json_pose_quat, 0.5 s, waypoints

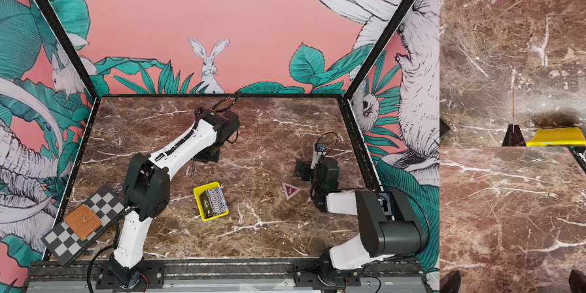R 379 -325 49, 86 -14 -50, -9 -99 11, 95. L 356 106 117, 18 35 -92, -6 -93 -36, 0. Camera -93 42 893, 54 -2 -84, -1 -100 1
{"right": {"position": [0.379, -0.325, 0.049], "rotation": [0.073, 0.866, -0.013, 0.495], "gripper": 0.095}, "left": {"position": [0.356, 0.106, 0.117], "rotation": [0.181, -0.979, 0.046, -0.083], "gripper": 0.000}}

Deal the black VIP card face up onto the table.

{"right": {"position": [0.379, -0.325, 0.050]}, "left": {"position": [0.441, 0.126, 0.094], "rotation": [0.301, -0.926, 0.191, -0.122]}}
